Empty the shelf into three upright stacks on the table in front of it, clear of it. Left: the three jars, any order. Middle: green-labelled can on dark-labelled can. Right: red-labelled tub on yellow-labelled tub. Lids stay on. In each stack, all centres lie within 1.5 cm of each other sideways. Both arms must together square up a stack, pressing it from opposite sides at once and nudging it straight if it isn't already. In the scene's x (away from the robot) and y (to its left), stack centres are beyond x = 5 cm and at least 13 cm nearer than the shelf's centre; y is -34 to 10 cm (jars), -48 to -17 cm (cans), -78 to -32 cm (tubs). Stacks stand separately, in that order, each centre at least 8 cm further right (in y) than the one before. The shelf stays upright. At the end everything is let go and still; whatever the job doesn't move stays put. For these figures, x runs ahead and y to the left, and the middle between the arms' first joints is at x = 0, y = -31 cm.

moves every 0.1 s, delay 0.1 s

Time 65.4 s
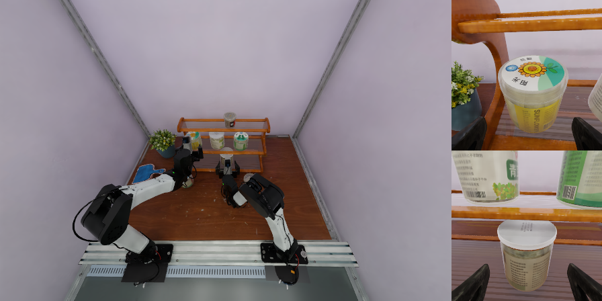C551 R507671373499506600600496501090 L458650384499519598600500501089

R495510523497498498500 L503493524503501498500
R497509517497499498500 L501497517
R500509514497500498500 L501500514
R498509512497499498500 L502499511
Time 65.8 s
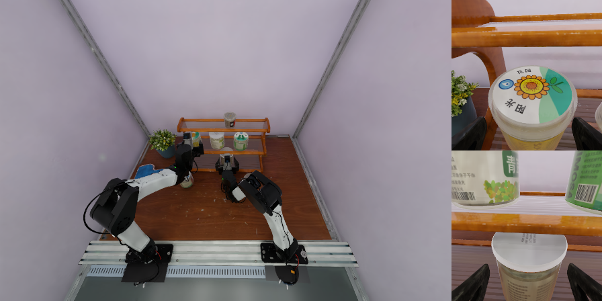C551 R505672379498506600600496502090 L458649391499518598600499501089

R498508512498499498500 L502498512
R499508511 L501498510501501500500
R499508509497500498500 L501498509
R499507509498500498500 L501499509
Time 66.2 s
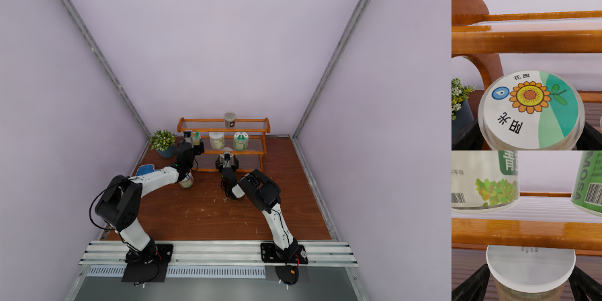C551 R505672383498505600600496503090 L458649394500518598600499500089

R499506509 L501500509
R500508509 L501502507
R500508505497500498500 L501503504
R500508503497499498500 L501502502
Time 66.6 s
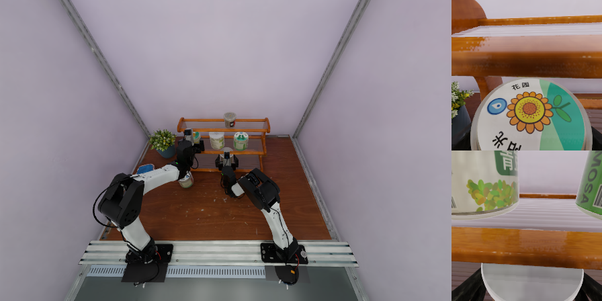C551 R505672385498505600600496502090 L458649397500517599600499500089

R499507501497499498500
R499506501
R500506500
R500505500
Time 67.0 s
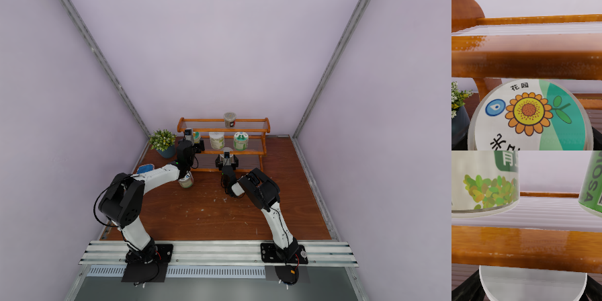C551 R505672386497505600600496503090 L459649397500517599600499500089

R500505500
R500505500
R500505500
R500505500
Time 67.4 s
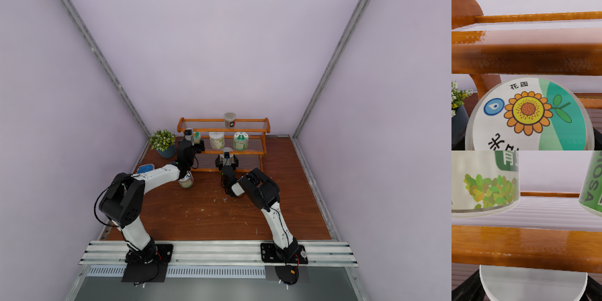C551 R505673386497506600600495503090 L459649397500517598600499500089

R500504500
R500503500
hold
hold
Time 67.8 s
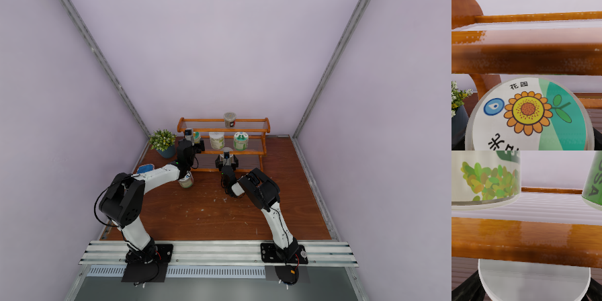C551 R505674386497508600600494503090 L459649397500517598600499500089

hold
hold
R500499500501500501484 L500499500500500500485
R500499500501500501484 L500499500500500500485
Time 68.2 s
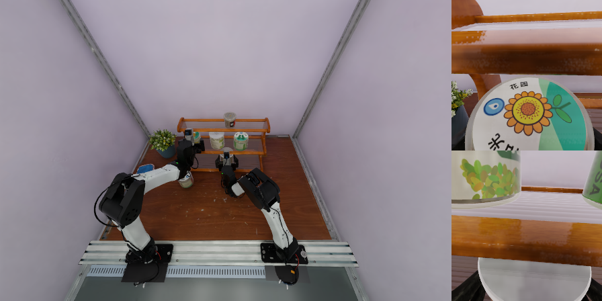C551 R505674386497508600600494503084 L459649397500517598600499500083

R500499500501500501492 L500500500500500500492
R500499500501500501494 L499499500500499500494
R500499500501500501494 L499500500500499500494
R500499500501500501494 L500500500500499500494
R500499500501500501504 L500500500500500500504
hold
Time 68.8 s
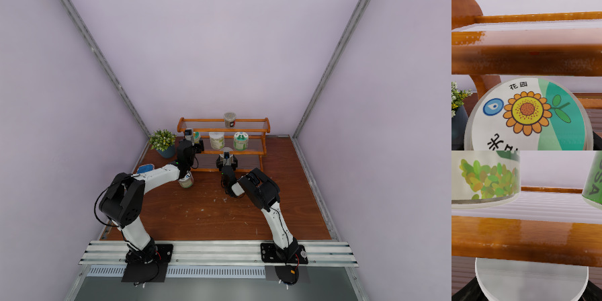C551 R505674386497507600600494503081 L459649397501517598600499500082

R500487499502500502500 L500487498501500499500
R499474498504500504500 L500474497502499499500
R499463498505500505500 L500462496503499499500
R498451497507500507500 L500451494505499498500
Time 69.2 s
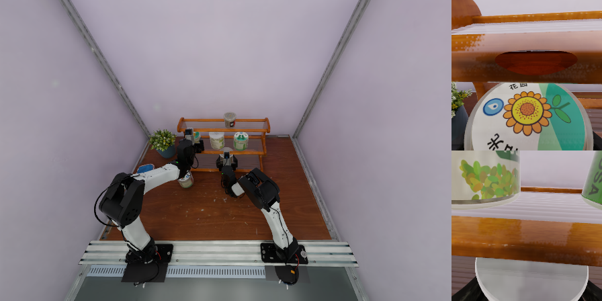C551 R505674386497507600600494503081 L459649397500519598600500500082

R500450483508501508500 L500456479505499498500
R503450469509502509500 L499465466505498498500
R504460460508502508500 L497475454504498498500
R503467457507502508500 L499487448503499499500
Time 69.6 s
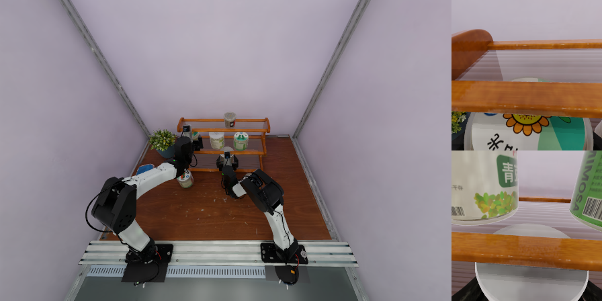C551 R505669381497507600600495503081 L459641393500518598600500500082

R503468467507502508500 L498492457
R502467471507501508500 L495492458503502497500
R500465472508499509500 L494491457504504496500
R498466472508497508500 L494491456505506496500
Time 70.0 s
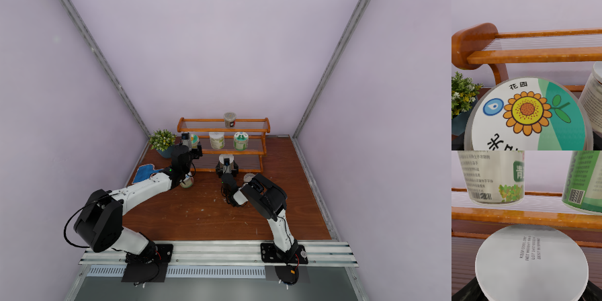C551 R505669370496508600600494505081 L458643378502520598600502497082

R492466469508494508500 L492490457507507495500
R487466468507491508500 L487493460508508494500
R486465470507490508500 L485495465508507495500
R483471470507488508500 L485501469507507495500
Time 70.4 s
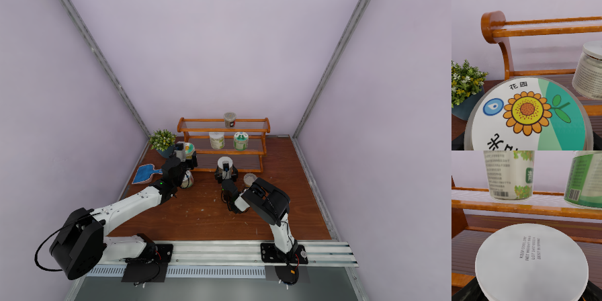C551 R502668361488507599599494512081 L455646365509519598600500491082

R482478471506487507500 L483505473507506496500
R480486469504486506500 L481511472507505497500
R481491472504487506500 L485518477505505498500
R483494477504488506500 L489520482504504498500
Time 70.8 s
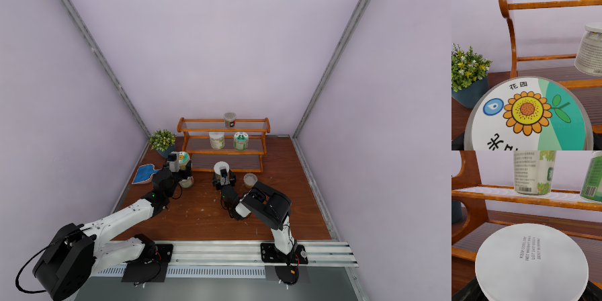C551 R497670353476508597597494525081 L448655357513520597599500487082

R485496482505490507500 L492518487504504498500
R490497487504492506500 L496509491505503498500
R492500492504495506500 L499508493506502498500
R494496496505497508500 L502506495507502497500
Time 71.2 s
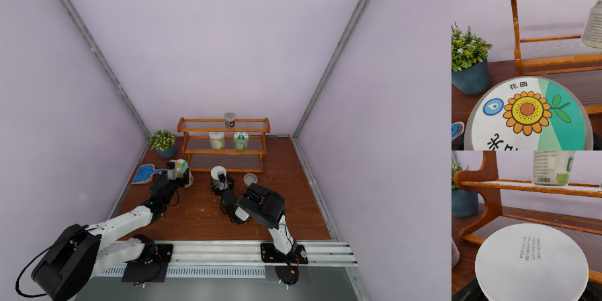C551 R494674350468508594594494532081 L446664354515523596599500485082

R494495498506498509500 L501508495506501497500
R494490499506499508500 L501503495506501498500
R495484499506499508500 L501502495503501499500
R497487499504499506500 L501501495
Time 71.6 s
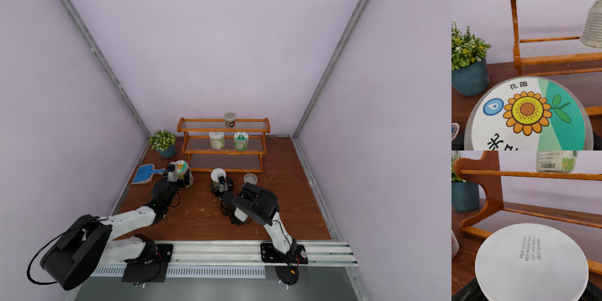C551 R493679350468509594594494533081 L446665354515518597599499484082

R498490498503499505500 L500501496
R498493499502499503500 L501501497
R499496499501499502500 L501500497
R499499499500499500500 L501500498
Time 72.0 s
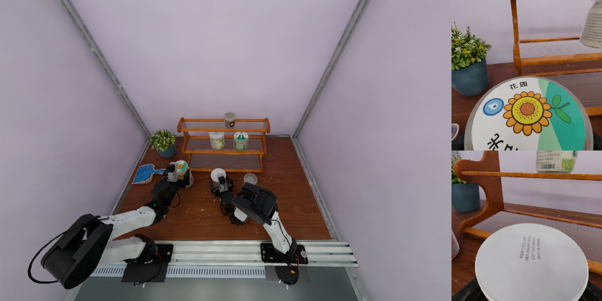C551 R493679350468508594594495533081 L446665354515518597599499484082

R499501499 L501500498
R499501498 L501500498
R498501498 L501500498
R498501498 L501500498
R498501498 L501500498
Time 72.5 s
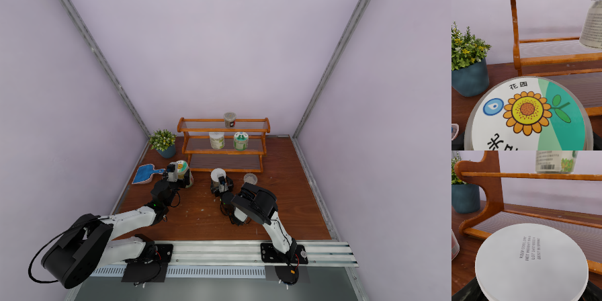C551 R493679350467507594594495533081 L446665354516518597599499484082

R498501498 L501500498
R498501498 L500500498
R498501498 L500500498
R498501498 L500500498
R499501498 L500500498
R499501499 L500500498
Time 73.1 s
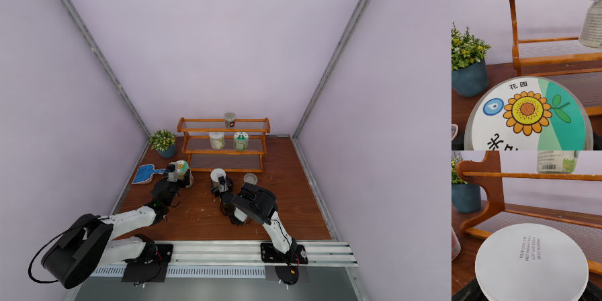C551 R493679350467507594594495534081 L446665354516518597599499484082

L500500498
hold
hold
hold
hold
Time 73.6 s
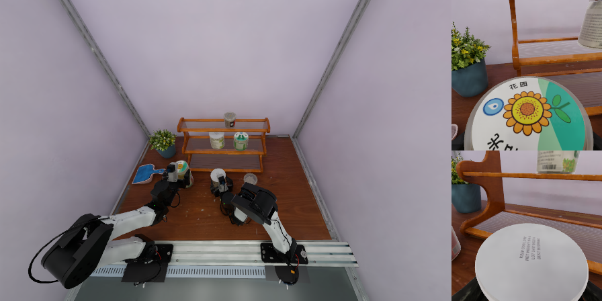C551 R493679350467507594594495534081 L446665354516517597599499484082

hold
R501501499499500499514 L499500499500500500514
R501501499499500499510 L499500499500500500509
R501501500499500499508 L500500500500500500507
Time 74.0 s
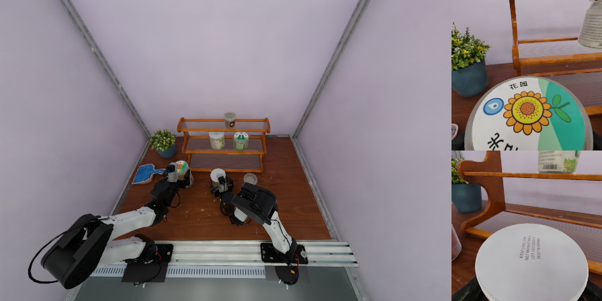C551 R493679350466508594594495535090 L446665353516517597599499483089

R502500500
R503500500
R503499500
R506488491501503503500 L498503490498500501500
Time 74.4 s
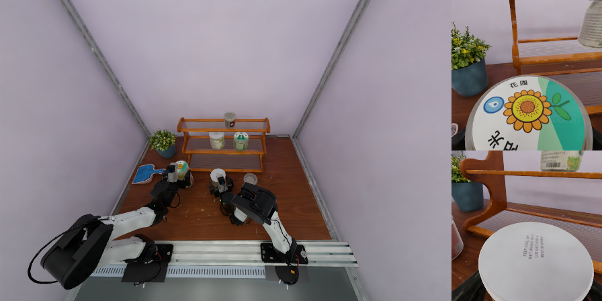C551 R492679350465508593593495536090 L446665353516517597599499483089

R509477481502504505500 L495507480496499502500
R514478471501504503500 L492509470495498503500
R516478467500503502500 L491511467493498504500
R518482471497502498500 L491502471494496503500
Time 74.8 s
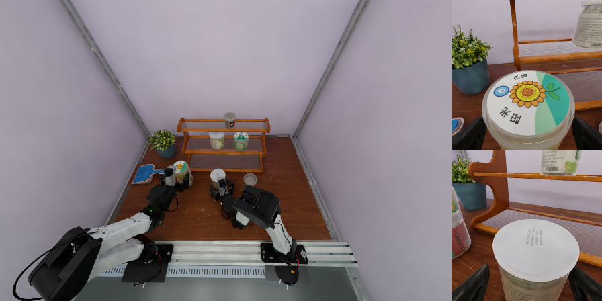C551 R494676342464509593593495537090 L445663346518516597598499482089

R519486475494500495500 L492493475495495503500
R517474489493500495500 L497484482497495502500
R516466499493500496500 L500479488498496501500
R517462510493500495500 L508474500498497500500
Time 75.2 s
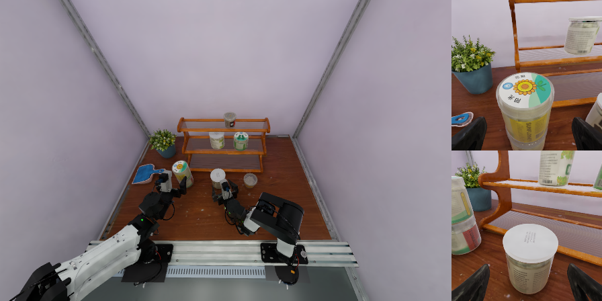C551 R498668336462511592592496539090 L446656339518513598598499482089

R519465516491500493500 L515471509499499500500
R516470519491500492500 L520474515500501499500
R513475518491499493500 L523479518501502499500
R512479518491498493500 L524479518502503498500
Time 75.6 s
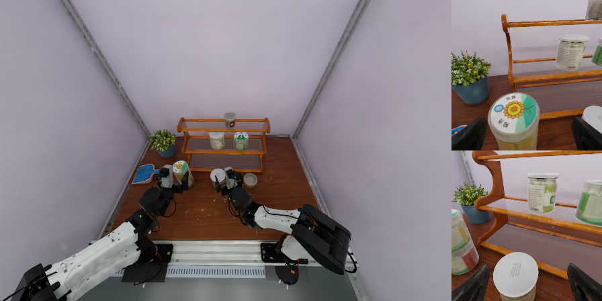C551 R503651342462514592592498538090 L451647341520511597598499480089

R512480520491499493500 L526475522504504496500
R512474521493499495500 L527472526506505495500
R511469521495499496500 L528472529507505495500
R512470523495499496500 L530477530506506496500
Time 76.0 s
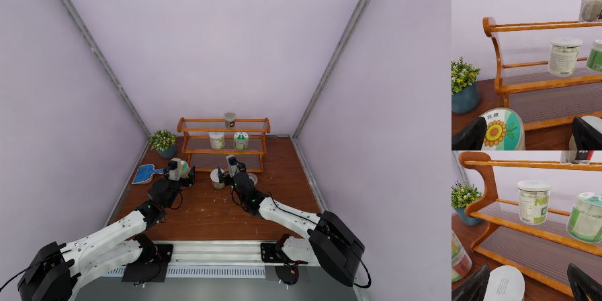C551 R507642352463522590592497538090 L460644349524511596597499476089

R512470525494499496500 L531480531506506497500
R511472524494499496500 L529481530506506497500
R510473524495499496500 L528485531506505498500
R509478524495499495500 L527488531506505498500
